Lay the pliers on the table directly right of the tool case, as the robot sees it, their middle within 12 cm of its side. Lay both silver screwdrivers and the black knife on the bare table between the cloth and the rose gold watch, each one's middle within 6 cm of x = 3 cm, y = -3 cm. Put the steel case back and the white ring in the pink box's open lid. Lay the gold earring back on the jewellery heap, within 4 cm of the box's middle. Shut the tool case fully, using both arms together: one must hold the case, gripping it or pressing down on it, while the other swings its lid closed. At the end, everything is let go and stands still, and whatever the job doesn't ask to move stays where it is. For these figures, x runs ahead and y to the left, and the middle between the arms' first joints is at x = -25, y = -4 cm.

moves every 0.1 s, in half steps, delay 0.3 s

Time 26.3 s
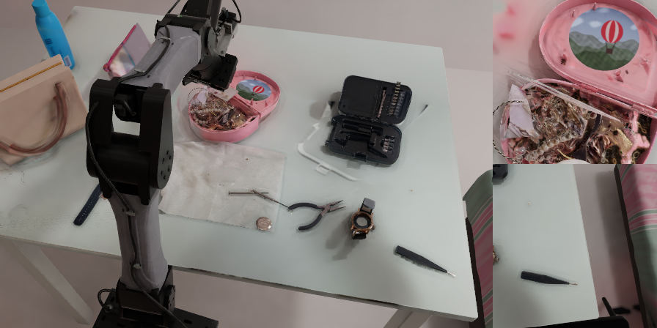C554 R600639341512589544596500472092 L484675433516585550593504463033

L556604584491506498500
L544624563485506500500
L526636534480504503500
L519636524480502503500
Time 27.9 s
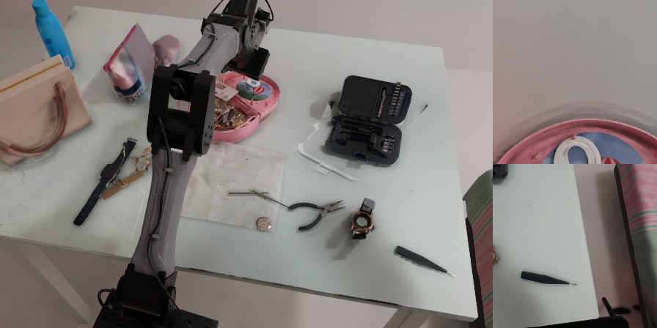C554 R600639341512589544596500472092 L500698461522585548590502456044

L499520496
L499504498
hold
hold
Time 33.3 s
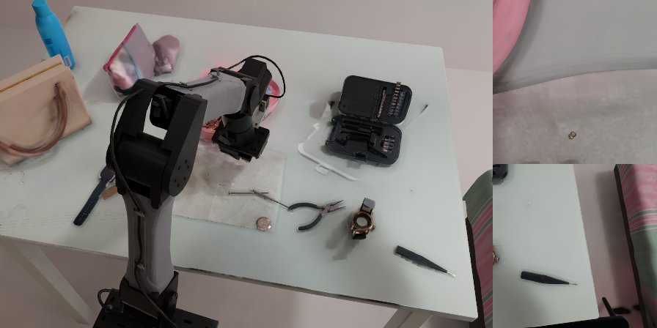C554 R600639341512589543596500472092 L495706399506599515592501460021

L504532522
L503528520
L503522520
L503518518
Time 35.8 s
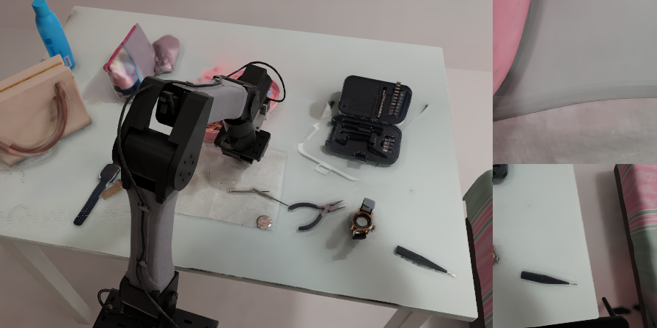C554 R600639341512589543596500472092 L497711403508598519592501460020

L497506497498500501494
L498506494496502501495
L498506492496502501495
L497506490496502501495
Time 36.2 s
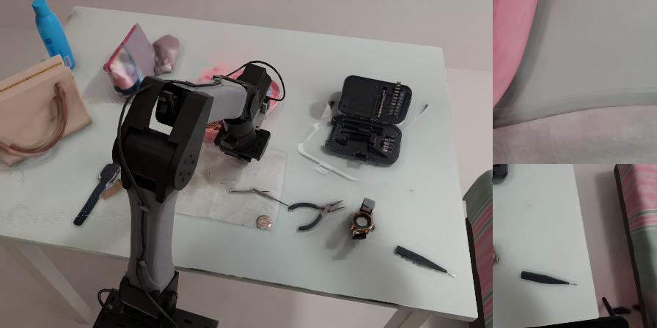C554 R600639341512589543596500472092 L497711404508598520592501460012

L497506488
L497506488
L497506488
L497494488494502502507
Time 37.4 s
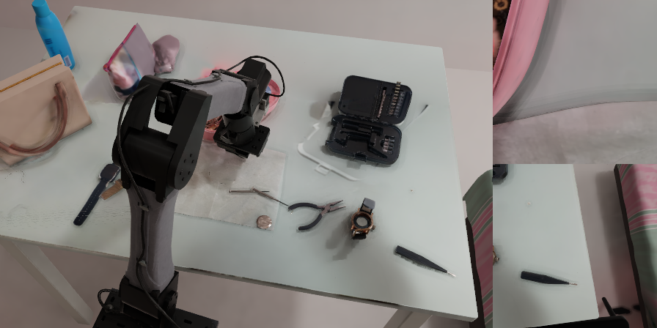C554 R600639341512589543596500472092 L496708404507598518592501461004

L503444497505502496500
L506444498507502496500
L506444500507502496500
L507446502507502496500
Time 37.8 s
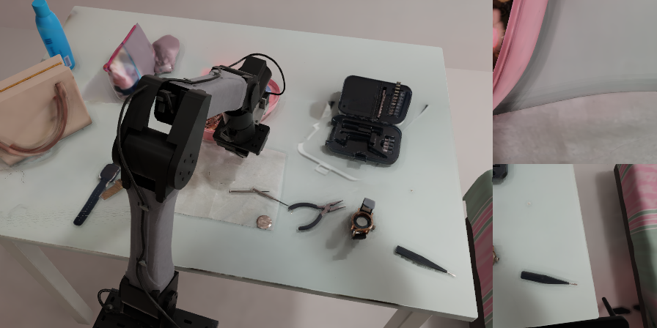C554 R600639341512589543596500472092 L496707403506599516592501461004

L507458502507502496500
L504478499
L502498493
L502508493
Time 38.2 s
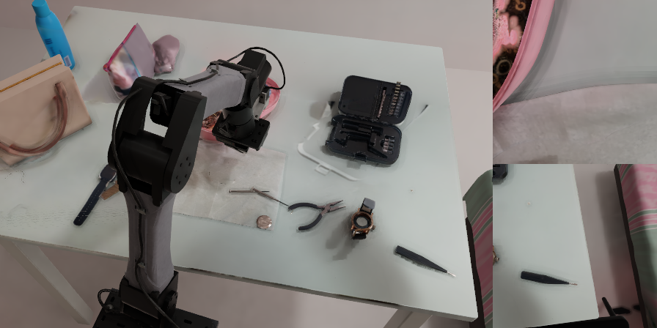C554 R600639341512589543596500472092 L496702404507598518592501460004

L503508497
L503508497
L501508498
L501506498
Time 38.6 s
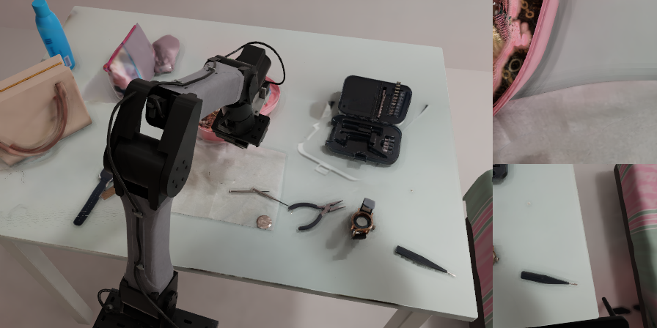C554 R600639341512589543596500472092 L496699403508598520592501460004

L499506498
L500506500
L500506500
L500506500
L493496512
L485486523502500499500
L471466553506502498500
L454448581509504495500
L440450608511506495500
L435462613511510493500
L440500606506512492500
L446528598504514493500
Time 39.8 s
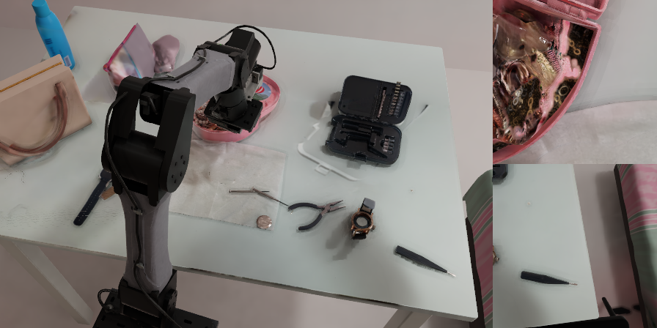C554 R600639341512589543596500472092 L491693413508596525592503460004

L469552562502512493500
L491562536500510494500
L508550521502508493500
L512548520504506493500
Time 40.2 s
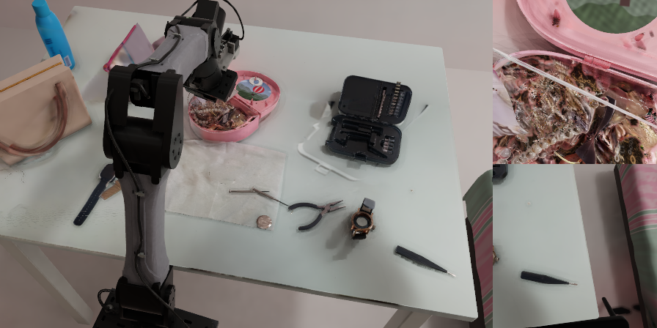C554 R600639341512589543596500472092 L479692430510595530591504459004

L511540516504504493500
L508530514502504493500
L509522516502502493500
L509518516502502493500
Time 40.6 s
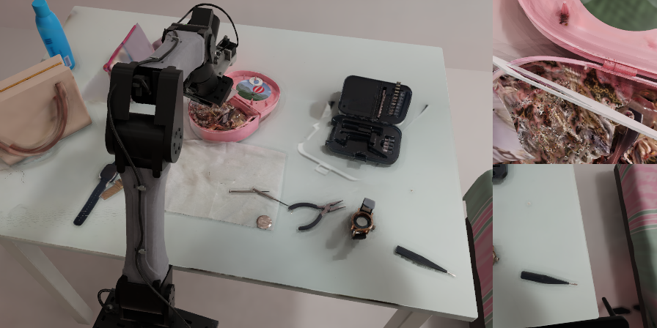C554 R600639341512589543596500472092 L478697431511595529590503456004

L509516516502502493500
L507516517502500493500
L506512513
L503504510
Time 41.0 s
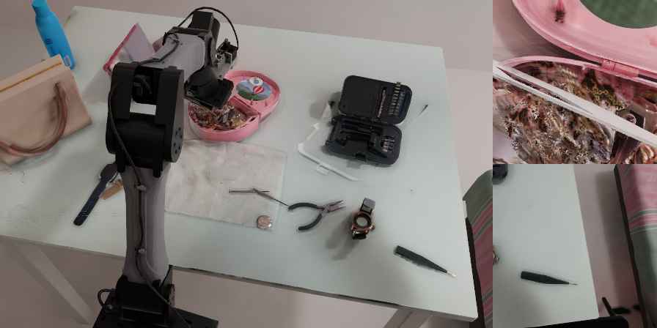C554 R600639341512589543596500472092 L478699431512595529589503455004

L500498508
L497498505
hold
hold
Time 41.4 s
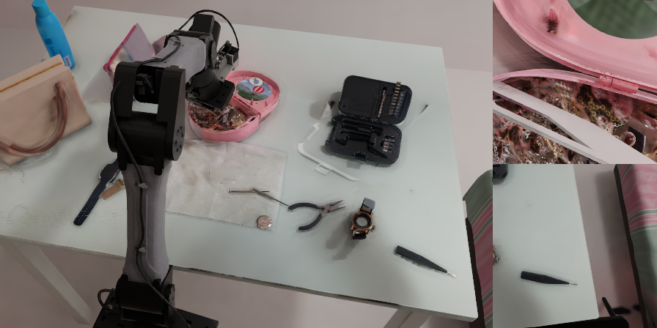C554 R600639341512589543596500472092 L480701432514595529589501454004

hold
hold
hold
R500508516502500506500 L500500500500500500514
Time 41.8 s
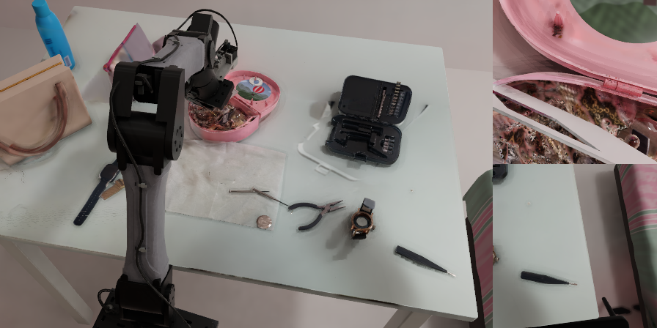C554 R600639341512589543596500472092 L479701433514594530589501455004

R499516534505500509500 L500500500500500500509
R499534573510498520500 L502480499
R498548606515498531500 L501462498
R494556638521496540500 L532442481503498497500
R488556655527496545500 L562430460506496492500
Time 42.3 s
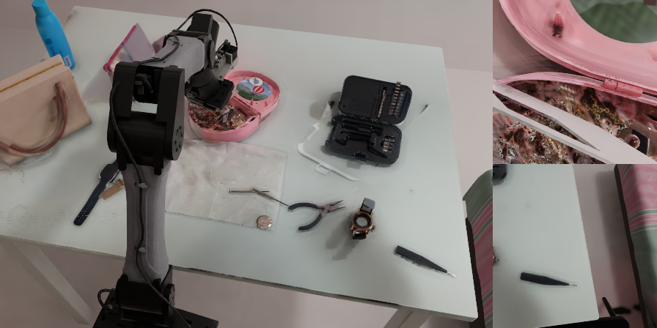C554 R601640342512589543596501471092 L479701433514594530589501455014

R482552662532494547493 L598428434509492489506
R481548665534494549493 L626420416517492485506
R479548667535494551492 L638426421522488482512
R479546667533494551500 L631436433526482481508
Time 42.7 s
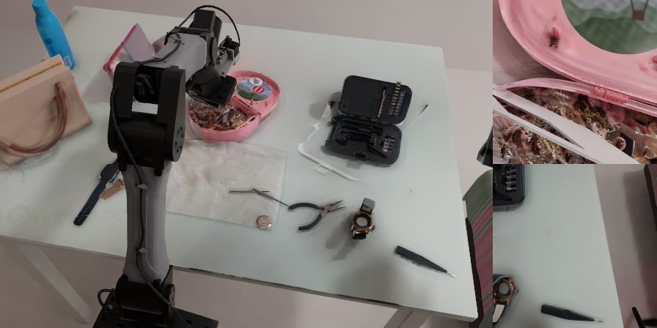C554 R602651360497588547594518471091 L483698432516594531590499456014

R477540668535494551494 L625454443528478480511
R480528669536494550500 L622468444530476481507
R480518669540494549494 L620476447530474479510
R480516669540492549500 L622478452534474478506
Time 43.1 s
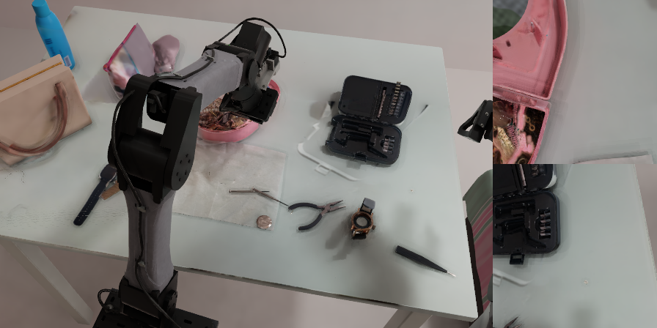C554 R602665382478581554587541473081 L507692417524591535590493456028

R479518667538492550495 L621478457535472476507
R477520666536490550500 L619482459534472474505
R475522660535490551500 L613484465534472474500
R474522656535490553500 L602496470531472475500
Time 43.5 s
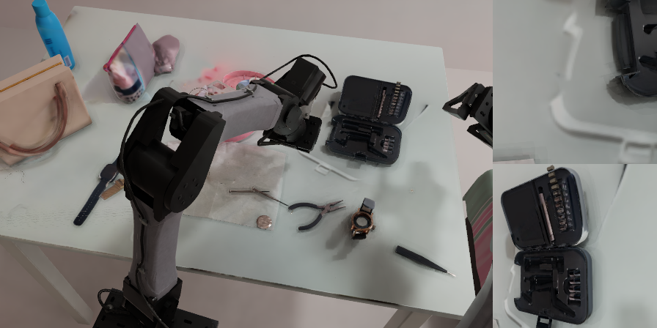C554 R602676406463568563576561479074 L529696403528587542591491459039

R475530635530490548500 L574506482524474481500
R476540616525488545500 L551514488519476486500
R477536575515488533500 L521500502516480491500
R476530542511490524500 L503490512515484494500
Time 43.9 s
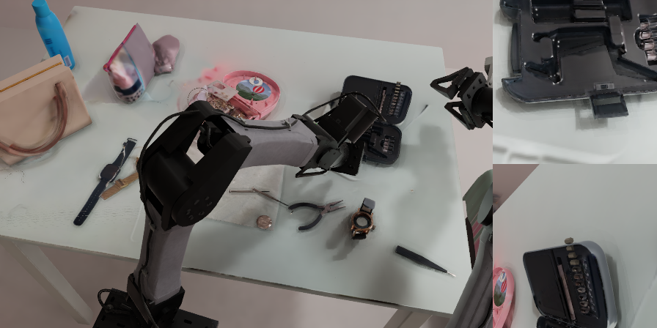C554 R601686431451550571561578487072 L549696394534578553592485463043

R475508515506490515500 L494486514514486496500
R477490508509490510500 L492490510510490499500
R477488506508488508500 L494492508510492499500
R479492506508490506500 L493494506509492502500
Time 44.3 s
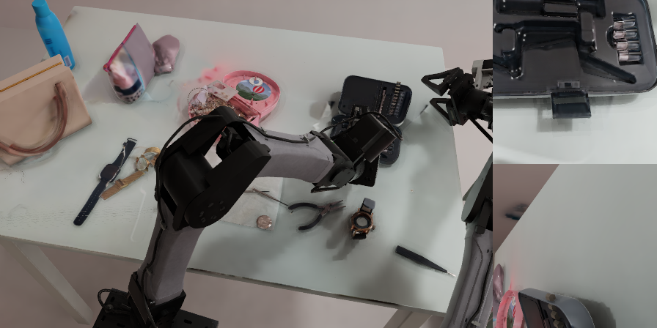C554 R601695443445540573550586491072 L555698392535574557593482467043

R479494506508490506500 L493494504509494502500
R478498504506490507500 L495494504506496500500
R480500503505490505500 L496496501
R486502504503494503500 L502494499
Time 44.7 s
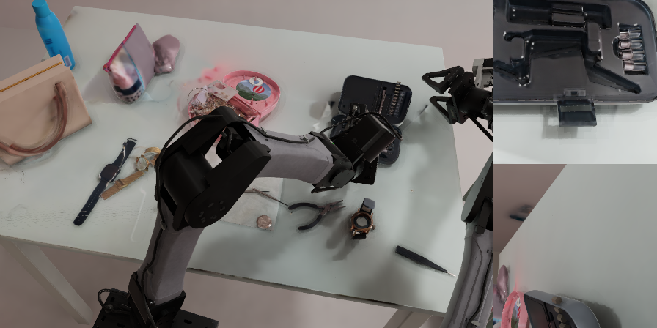C554 R601694443444538574549587492072 L554698393533573560594482470043

R494500502 L504492499
L503492497
R502496501 L503494497
R504498501 L502494499
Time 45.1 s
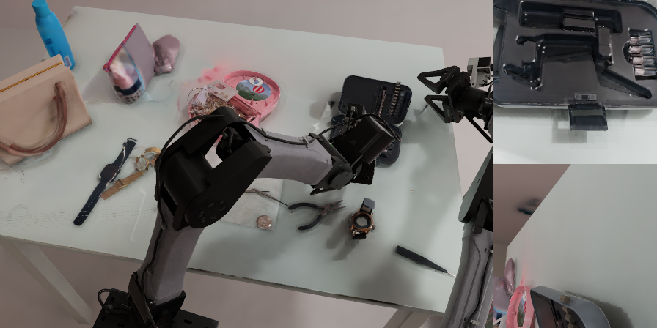C554 R598694444440535572547588496072 L553698394531572562594484471043

R504498499 L502494499
L502494499
L502494499
L502494499
R496508501 L509498512
R491514505500504500500 L518504522499498498500
R485522506498506501500 L531512539
R479528506496508501500 L545524552500496500500
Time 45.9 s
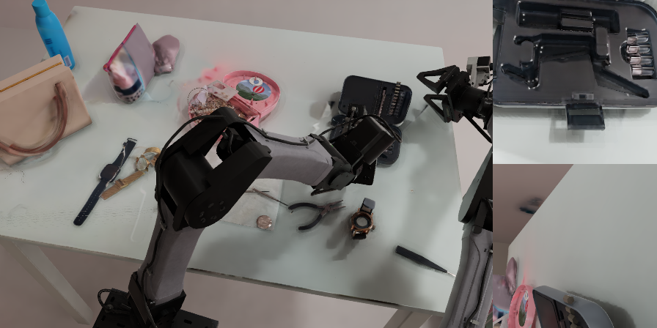C554 R598693444440534572547588497072 L553698394532572562594484471043

R478514510499508498500 L537544544
R481502514503510495500 L518556535495496504500
R494486514505510495500 L502556522497496503500
R503476512505510495500 L502548522
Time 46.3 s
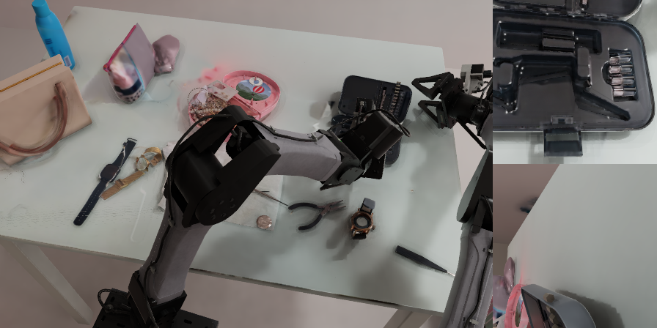C554 R595699444439534572544590495072 L559698397533570563594482470043

R508470508504508493500 L502534516
R508472506504508493500 L495528512
R505474505502508493500 L492528508
R505472505502506493500 L488532508497498503500
